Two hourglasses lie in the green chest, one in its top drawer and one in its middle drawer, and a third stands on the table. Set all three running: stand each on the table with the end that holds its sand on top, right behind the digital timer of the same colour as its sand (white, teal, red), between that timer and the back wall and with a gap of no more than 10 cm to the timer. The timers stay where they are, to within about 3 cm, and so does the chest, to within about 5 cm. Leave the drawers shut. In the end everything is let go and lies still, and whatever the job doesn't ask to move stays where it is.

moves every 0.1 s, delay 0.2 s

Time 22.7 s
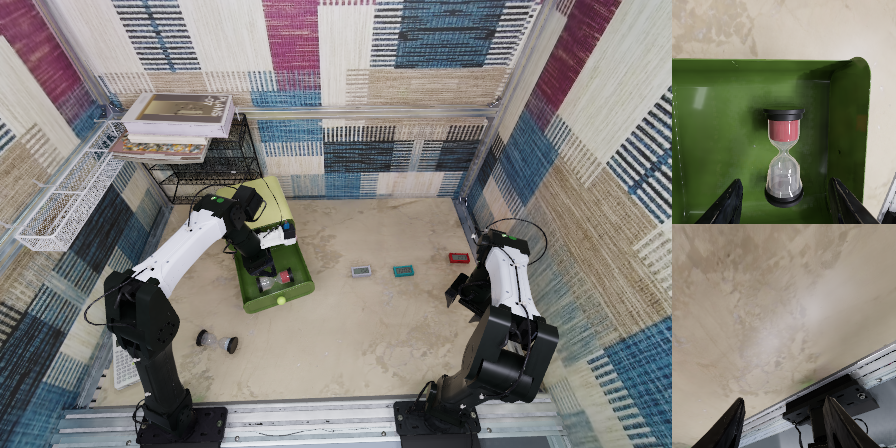C551 R581696336491599488575499434060 L455685363534594500535487407061

L504504508504499498500
L508508515507498497500
L512524512505499498500
L513537505
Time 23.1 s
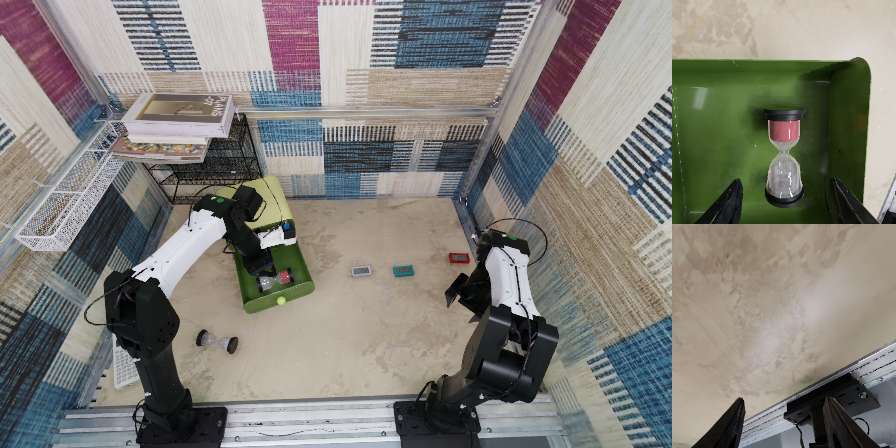C551 R581696336491599488575499433060 L456686365535593503536489407061

L512543497499500500500
L510543495498500501500
L507533498498499501500
L505524498
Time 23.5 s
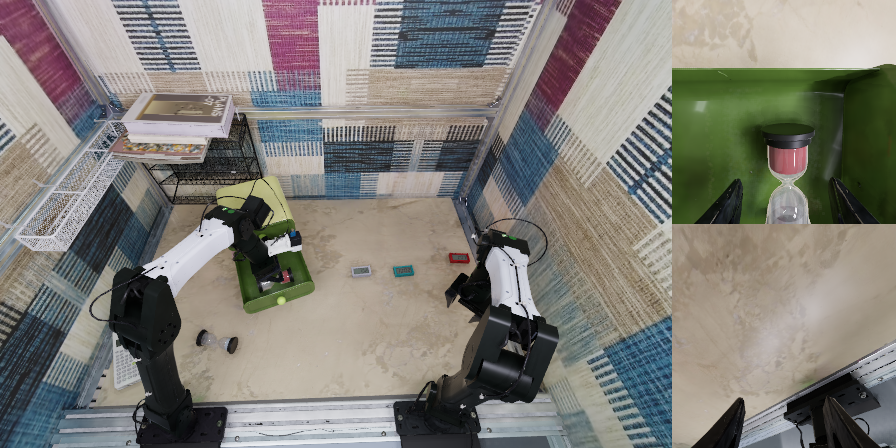C551 R581696336491599488575499433060 L459697363535594501535488407061

L502514500
L500508499
L500505499
L499505498
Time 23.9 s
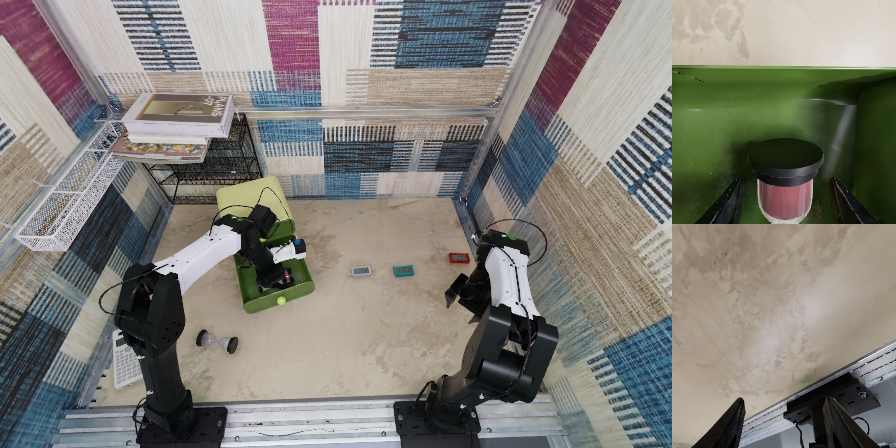C551 R581696335490599487575499433060 L461701363535594501536487408061

L498505497
L498505496
L499504497
hold
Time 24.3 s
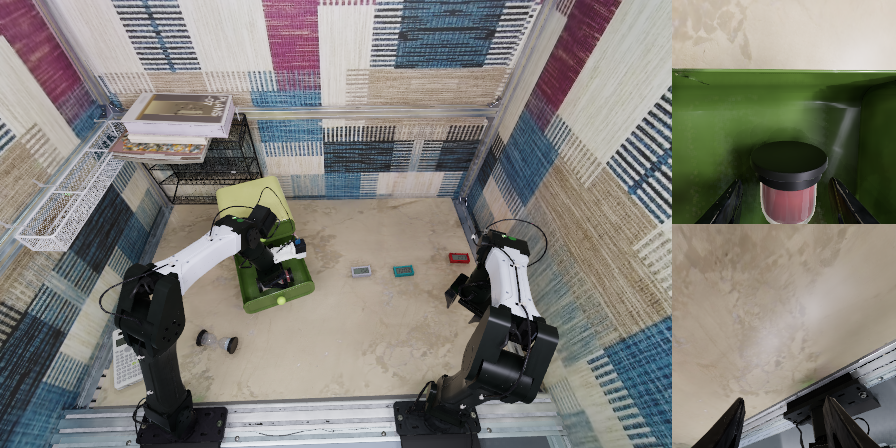C551 R581696335491599488575499433060 L461703363534594500536487408061

hold
hold
hold
L500498499500501500460
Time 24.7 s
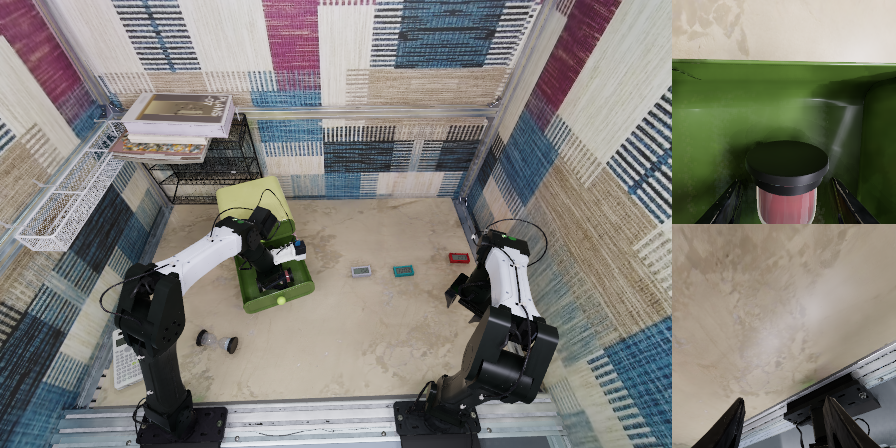C551 R581696336491599488575499433060 L461703363534594501536487408061

L500498499500501500460
L500498500500500500460
L500498500500500500467
L500498500500500500467
